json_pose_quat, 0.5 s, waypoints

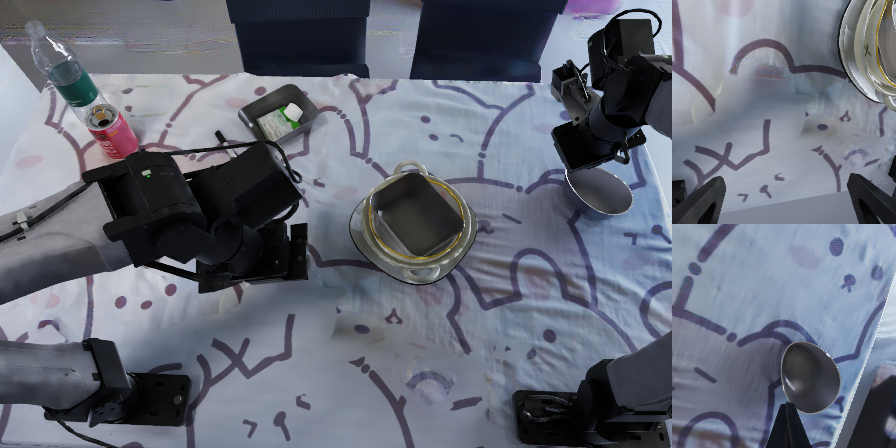R 370 -343 132, 31 -18 -93, 29 -92 28, 0. L 150 107 167, 16 -23 -96, 7 -97 24, 91. Camera -77 -1 737, 46 4 -89, 5 -100 -2
{"right": {"position": [0.370, -0.343, 0.132], "rotation": [0.118, 0.968, 0.167, 0.142], "gripper": 0.000}, "left": {"position": [0.150, 0.107, 0.167], "rotation": [0.118, 0.989, 0.046, 0.075], "gripper": 0.091}}

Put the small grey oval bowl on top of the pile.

{"right": {"position": [0.362, -0.347, 0.123], "rotation": [0.115, 0.964, 0.203, 0.128], "gripper": 0.034}, "left": {"gripper": 0.092}}
